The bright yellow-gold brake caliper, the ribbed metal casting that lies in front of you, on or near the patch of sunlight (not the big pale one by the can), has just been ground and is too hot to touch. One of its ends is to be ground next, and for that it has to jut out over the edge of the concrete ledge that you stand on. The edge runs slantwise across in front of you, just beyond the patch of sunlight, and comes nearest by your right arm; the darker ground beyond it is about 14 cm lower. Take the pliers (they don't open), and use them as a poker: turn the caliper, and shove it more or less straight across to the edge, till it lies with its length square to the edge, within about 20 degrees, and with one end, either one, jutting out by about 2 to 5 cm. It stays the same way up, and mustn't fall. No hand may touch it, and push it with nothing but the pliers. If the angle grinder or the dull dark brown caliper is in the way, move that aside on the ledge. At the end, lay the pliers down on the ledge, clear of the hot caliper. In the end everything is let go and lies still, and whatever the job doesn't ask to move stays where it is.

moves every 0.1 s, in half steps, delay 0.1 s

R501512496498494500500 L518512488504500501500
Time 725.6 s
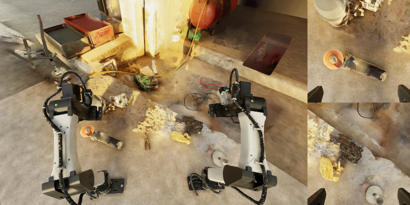C550 R591646353501587549600497504094 L426648346497588548600502503094

R501524494498486502500 L533526478506498501500
R501542496496478501491 L553538469512496500492
R500544500497470504491 L557534470520492501492
R497540504501464504494 L554534475524490501500
R497532508505460505492 L550534487524486501494
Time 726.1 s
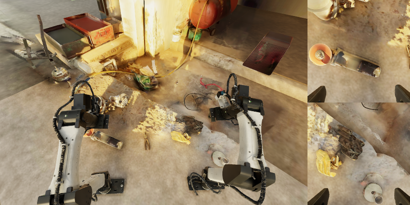C550 R593657351495591542599499515083 L439659338499586550600501500086

R494532511505458505493 L549538497524484501494
R492530513507456507500 L550538503524482499500
R492522513505466507500 L529522508522480499500
R492526513505466507492 L527518508522478499494
R492528513505464507492 L533520507525478497494
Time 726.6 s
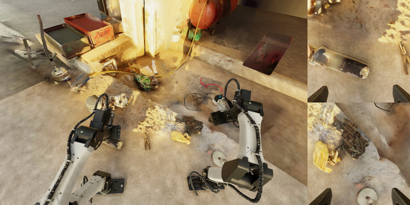C550 R594662352486590540595501532075 L449668336498583555600502502079

R494536511503460506500 L549536499524482499500
R493526509503468506500 L530520502521482497500
R493534509503462506493 L523516507520478499500
R495540509505454509493 L523516511522478499500
R494560501498446512489 L538532503520484501494
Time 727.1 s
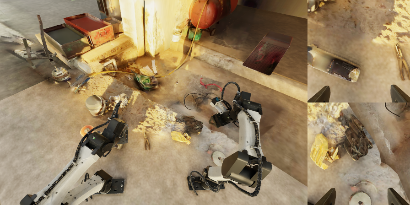C550 R595668354478590537587502549065 L459676333496579561600502504076

R490572497496440514493 L540540504518482502494
R483562490496446516493 L536542503518480504494
R480546485498454516500 L534544503518480504500
R480534483498460516494 L533546498518482504495
R478532481496464516500 L531544498520482505500
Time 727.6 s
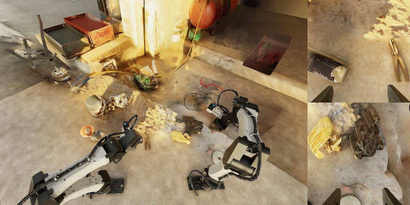C550 R596680354466591525569507572053 L469688330491577563600507505067

R479534479491464519491 L537546495523482505493
R479536475489462521493 L539550493525482506494
R478534473489462521500 L540550491527484506500
R487534490498460516495 L535552497528484504495
R497534508507458511495 L533554498528484502500
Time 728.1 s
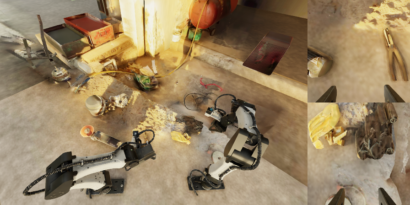C550 R596689354458590513550510586041 L480703326484571568599514509057

R502528512509466509500 L522542503526486502500
R507522523513472506500 L526528514525488495500
R510512528516476504500 L531516522522490489500
R510510530516478504500 L531512524519492491500
R505504523511484506500 L524504519517494494500
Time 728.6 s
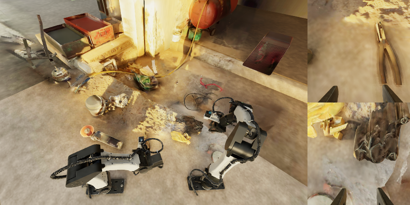C550 R599696358457590512535505594040 L486712327483567572598509515056

R502500516509488505500 L523494521515496494500
R500494512507492505500 L525486522515498494500
R498494512505494507500 L525484522513498494500
R499494510503494506500 L523484521513498496500
R497496508501496508500 L521482521513498496500
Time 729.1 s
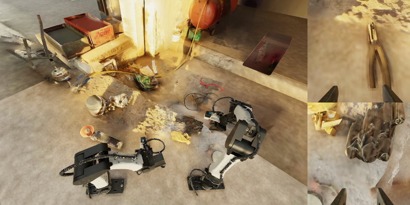C550 R600697360458590513530500595040 L490713328486566574599503516056

R497496506501496508500 L519482521512498498500
R495496503501496508500 L518482519512498500500
R496494501501498508500 L516480518510498499500
R496492501501498508500 L514480518510498501500
R496492501499498508500 L508480515510498503500
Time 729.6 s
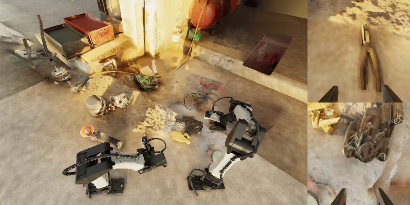C550 R601697361458590514529499596040 L493712329488565575599500516056

R494492501499500508500 L506482515510498503500
R492492499499500508500 L502484514509498505500
R492494497499500510500 L500484514509498505500
R492494497499500510500 L500484514509498505500
R490494497497500510500 L500484512509498505500
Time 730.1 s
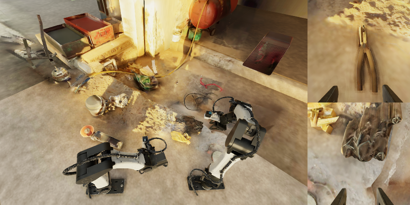C550 R601697361458590514529498596040 L494712330489565575599499516056

R490494497497500510500 L498484512509498505500
R490494497497500510500 L498484512509498505500
R490494497497500510500 L498484512509498507500
R490494497497500510500 L498484512509498507500
R491492495497500510500 L498484512509498507500
R489492492497500508500 L498484512509498507500
R491494491497500506500 L498484512507498505500
R491496491497500506500 L499486510507500505500
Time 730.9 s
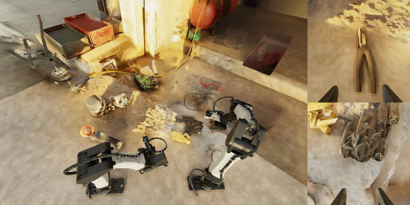C550 R601697362457589515529498596040 L495711331489564576599498516056

R491496491497500506500 L495492507503500505500
R491496491495500505500 L495494505
R491496491 L495496503
R491496489 L495496503
R493496491 L495496505
R493496491 L495496505
R493496491 L495496503
R493498491 L495496503
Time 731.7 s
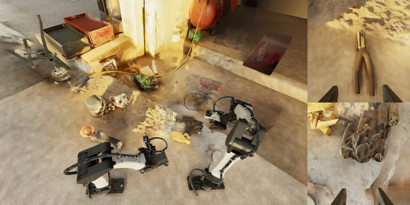C550 R601696362456589514529499596040 L495711331488563577599499516056

R493498491 L495496503
R493498491 L495496503
R493498491 L495496503
R493498491 L495496503
R493498491 L495496503
R495498493 L498498502
R497498495
hold
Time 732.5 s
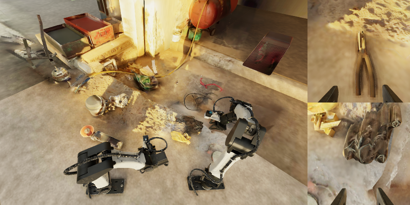C550 R600696361455588513529501596040 L494711331488562577599500516056

hold
R493522493 L499514506
R488544488496500501500 L500530512500498502500
R482572483494500503500 L502542514
R480586485496502501500 L506546515
R488570496 L505532511
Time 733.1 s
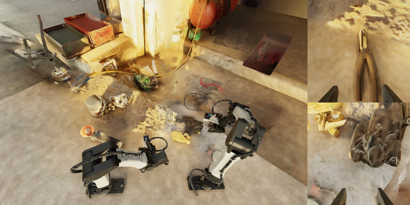C550 R598704357452587509529506596040 L494715333485562577598503517056

R491568507 L503526506
R492566517505502497500 L500522502
R475560523 L494524499
R460550529 L490524499
R446530537505502497500 L488520498
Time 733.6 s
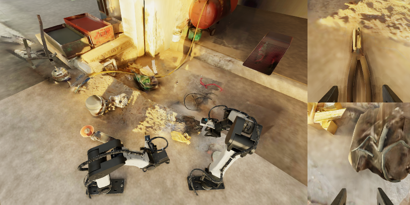C550 R594714358452588508528507596040 L496717335487562578599500517056

R442518538505504497500 L488518496
R441510544505506497500 L487516494
R436504554506506497500 L487516494
R435496562510506497500 L487516494
R436490572512506498500 L487516494
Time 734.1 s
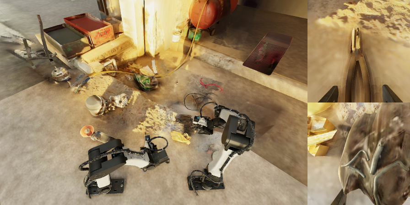C550 R584715363455589507528507596040 L497718335487562578599500517056

R437488574514506500500 L487516494
R439488572514504500500 L485516494
R451492560514504502500 L487514494
R456494553512504502500 L493510495
R459494547512504502500 L498506498
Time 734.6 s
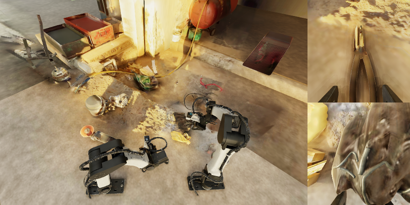C550 R576714370456589509529505595040 L495719335486562577599501517056

R459494547512502502500 L498506498
R460494543514502502500 L496506497
R464494541514502502500 L496506497
R466496538512500502500 L496506497
R466496538512500502500 L497506495
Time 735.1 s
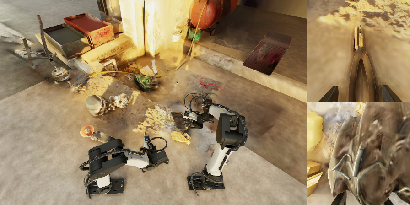C550 R572714372456589509531505595040 L495719335486562577599501517056

R466496538512500502500 L497506495
R469496536512500502500 L496506497
R471494534512498502500 L496504497
R473494533512498502500 L497504495
R474496531512498502500 L496504497
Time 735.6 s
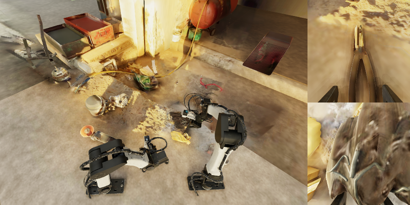C550 R571714374456590509531505595040 L495719335486562577599501517056

R476496529512498502500 L496504497
R478496529512498502500 L496504497
R478496529512498502500 L496504497
R478496529512498502500 L496504497
R478496529512498502500 L498504498
R478496529512498502500
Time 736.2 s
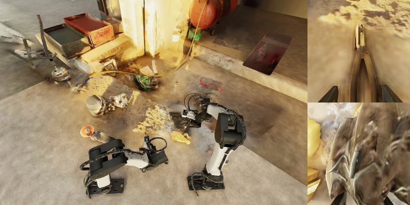C550 R570714374456590509531505595040 L495720335486562577599501517056

R478496529512498502500
R480496526512498504500
R487496518510500503500
R496496514506502503500
R498496512
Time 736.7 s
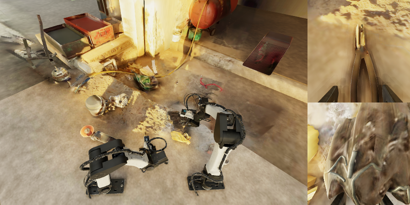C550 R568714376456589511530503595040 L495719335486562577599501517056

R499496510
R499496510
R499496510
R499498510
R499496510
R499496510
R499498510
R501498510
R499498510
R485498518 L500500498500500500460
R472496528 L500500498500500500460
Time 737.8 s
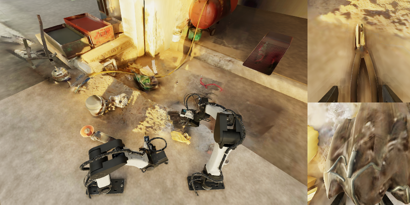C550 R567714376456589511530503595040 L495720335486562577599500517036

R454496540506502501500 L500500500500500500463
R443496547506504501500 L498500498500500500467
R441496548506506501500 L498500498500500500466
R443496551504508501500 L498500498500500500466
R444496553504508501500
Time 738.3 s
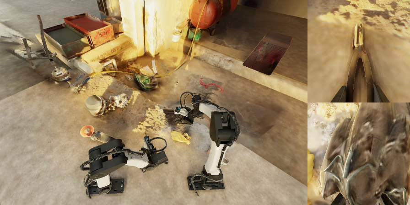C550 R556715382455589511529503596040 L495720335487562577599500517034

R444496555504510501500
R451496550504510499500
R455494544504510499500
R481486524504508499500
R501478506502506498500
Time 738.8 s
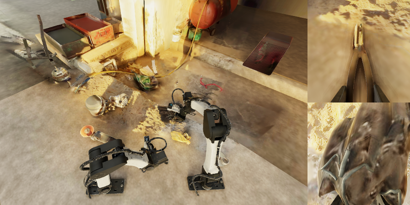C550 R544714389455589511531504595040 L495720335487562577599500517034

R531472478499506496500
R550462457495506495500
R560456444495506495500
R570442433493510495500
R580436430491516495500
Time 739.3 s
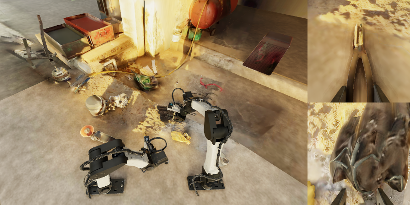C550 R547710385455588512534505594040 L495720335487562577599500517034

R578440432489516494500
R576436434489520494500
R574434435489522494500
R572434435491524495500
R578436432491532495500
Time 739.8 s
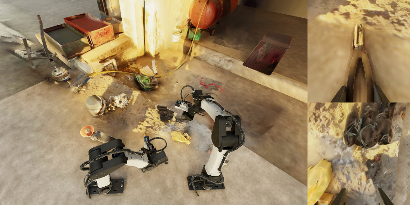C550 R559695378456588517545505589040 L495720335487562577599500517034

R583442429491540495500
R574458434489536494500
R576464434489540494500
R580468434489544494500
R573476437489540492500
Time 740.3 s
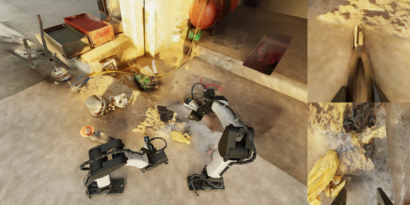C550 R570685371459588525563507578040 L495720335487562577599500517034

R574468434489542492500
R573466427489542490500
R571472425487542490500
R573466425489544490500
R573462427489544490500
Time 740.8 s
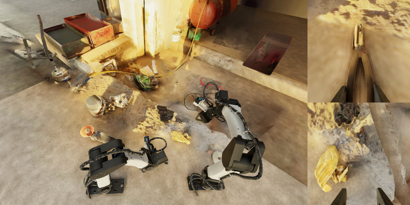C550 R578677365464587533576507564040 L495720335487562577599500517034

R570462429489542490500
R572456429491544491500
R570444431495544489500
R568442435498542488500
R573452456500540488500
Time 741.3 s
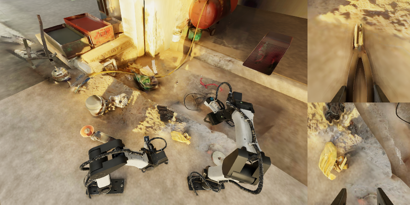C550 R588668357472587540589508544040 L495720335487562577599500517034

R572470474498538488500
R571486484498534488500
R564494493498528488500
R559498498498524488500
R556498504500520486500
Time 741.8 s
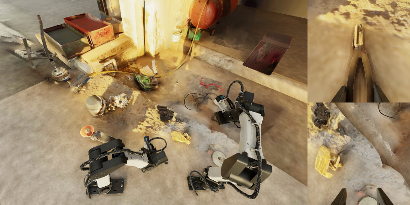C550 R596664356479587545595507530040 L495720335487562577599500517034

R552498503500518486500
R550498505502516486500
R550498507502516486500
R552498507504514486500
R548498505502514486500
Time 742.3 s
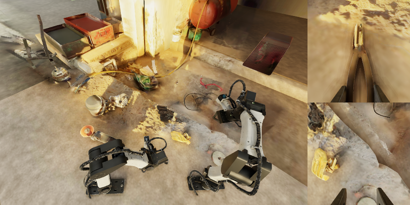C550 R598664357481587546596507527040 L495720335487562577599500517034

R546496504502512484500
R542496504502512484500
R542498502502512486500
R540498500502512486500
R539498497502512486500
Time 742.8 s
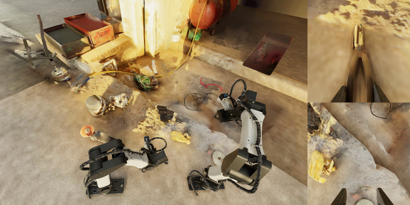C550 R600664359482586547596506526040 L495720335487562577599500517034

R537498497502510486500
R537500495500510488500
R535500493500510488500
R535500493500510488500
R535500493500510488500
R535500493500510488500
R535500493500510488500
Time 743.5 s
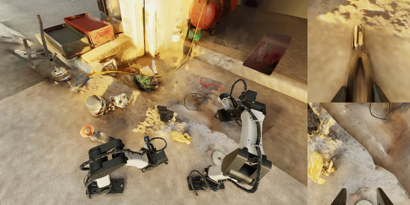C550 R601664359483586548597505525040 L495720335487562577599500517034

R529500494500508488500
R519498497499506490500
R508498497501502494500
R505498497
R503498496
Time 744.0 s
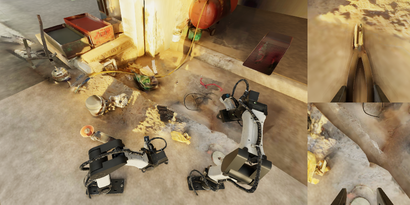C550 R604664359488587548598502522040 L495720335487562577599500517034

R503498496
R503498496
R503498496
R503498496
R503498496
R503498496
R501498496
R501498496
R501498496
R499498496
R499498496 L489484494497504506490
R499498496 L480470487497510510490
R499498496 L478442483494520511490
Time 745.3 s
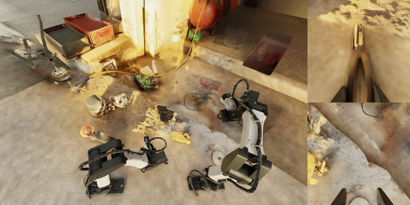C550 R605664359489587548598501521040 L492718333487564576599502515034

R499498496 L484420486494528511490
R498498498 L500424488493538509490
R498498498 L508440489492544511490
L526462489493550507490
L543470496494554501490
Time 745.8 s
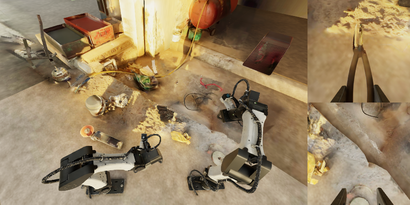C550 R605664359489587548598501521040 L491706329500568573600505495034

L558466502495556493490
L570458506498558488490
L574450504496558487490
L573446500495560489490
L569440497493560491490
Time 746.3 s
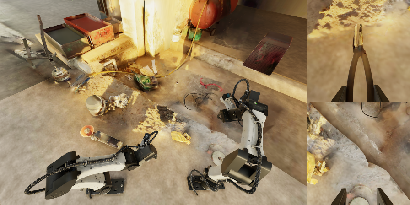C550 R605664359489587548598500521040 L495704326521577561592506461035

L571432496493562491490
L573436496493562491490
L575446496493564491490
L567460497495556491490
L565468499497548492490
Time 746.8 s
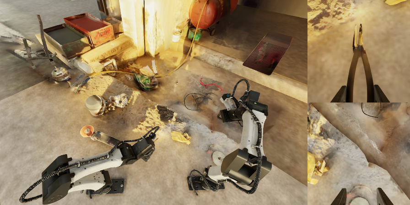C550 R605664358489587548598501521040 L499701323533583545577504436035

L562474503497542492490
L562476507497538490490
L566472507497544490490
L572470506495552489490
L576466503496558487490
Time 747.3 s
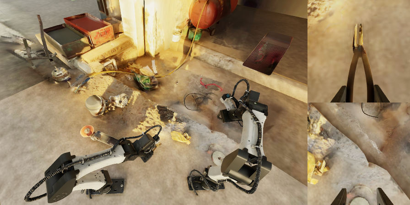C550 R605664358489587548598501521040 L501704321535589530561502421035

L577462501496562485490
L572466502496560485490
L572470504496556487490
L576478519500546486490
L579482529504536484490
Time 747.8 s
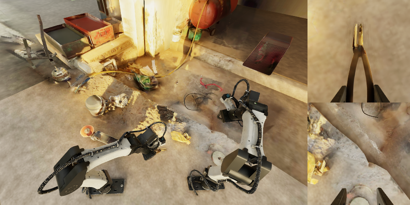C550 R605664358489587548598501521040 L507704319538592512536497407035

L574482534507526481490
L571476538509518479490
L571470540511512475490
L573468542514508474490
L573468544514508472490
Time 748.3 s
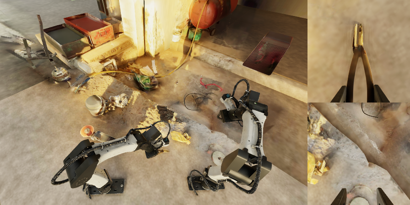C550 R605664358489587548598501521040 L510707321537592508529497404035

L573468544514508472490
L573468544514506474490
L570468546514506474490
L569468544513506476490
L565468541511506475490
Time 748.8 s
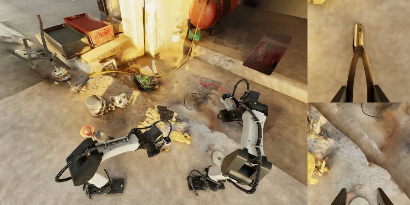C550 R605664358489587548598501521040 L513707323539592509529497404035

L561468539511506475490
L560468537511506475490
L558468534511506475490
L558468534511506477490
L556468534511506477490
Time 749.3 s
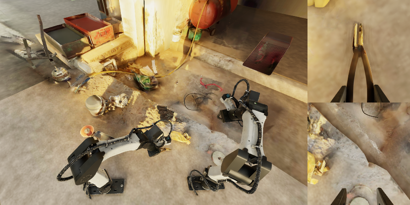C550 R605664358489587548598501521040 L513707324539591510529498404035

L556468534511506477490
L556466534511506477490
L556466534511506477490
L556466534511506477490
L556466534511506477490
L556468534511506477490
L552468529511506477490
L541474522509504481490
L532480515506504485490
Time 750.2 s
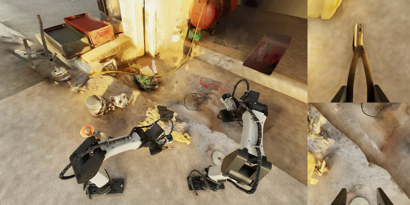C550 R605664358489587548598501521040 L517706326543590511528499404035

L530480514506504485490
L530480514506504485490
L530482514506502485490
L528482514506502487490
L528482514506502487490
L528482514506502487490
L528482514506502487490
L528482514506502487490
L528482514506502487490
L528482514506502487490
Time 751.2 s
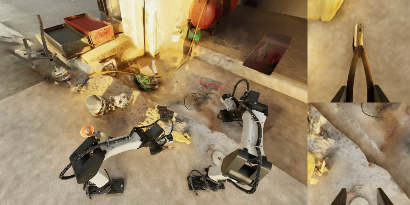C550 R605664358489587548598501521040 L517705326544589511527499404035

L527484512506502487490
L521486509503502490490
L511492506501502494490
L508496503
L504498503
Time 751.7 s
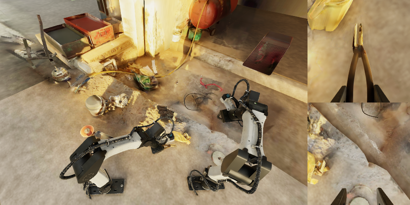C550 R605664358489587548598501521040 L520704328548587513527499404034

L504498503
L504498503
L504498503
L504496503
L504498503
L504496503
L504498503
L504498503
L502498502
L511506512500500500490
L517514523498498502490
L525518536
L528514544500496502490
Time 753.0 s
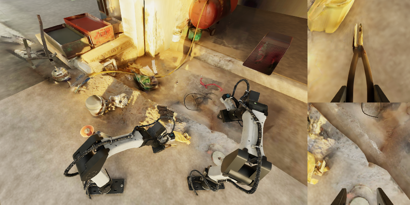C550 R605664358489587548598501521040 L523706331546588511528498404034

L530506549502496498490
L530500549502496498490
L519498535
L517496541505494497490
L514490544507492495490
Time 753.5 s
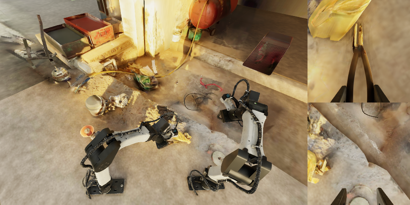C550 R605664358489587548598501521040 L527708336545589510528496404034

L513490550507490495490
L513488548509492495490
L512488544509492495490
L512486542511492495490
L512486542511492495490
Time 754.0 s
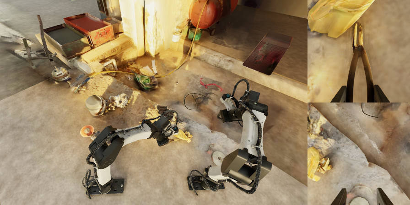C550 R605664358489587548598501521040 L528709340545589510530495405034

L512486542511492495490
L512486542511492495490
L511486540511492495490
L511486538511492495490
L509486536511492495490
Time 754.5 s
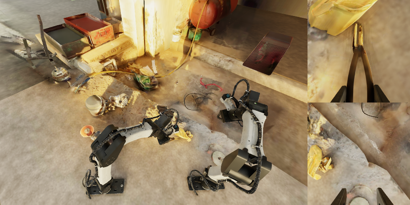C550 R605664358489587548598501521040 L529709342545588511531495405034

L507486533511492495490
L508486531511494495490
L508486531511494495490
L508486531511494495490
L508488531511492495490
L506488529511494495490
L506488527511494495490
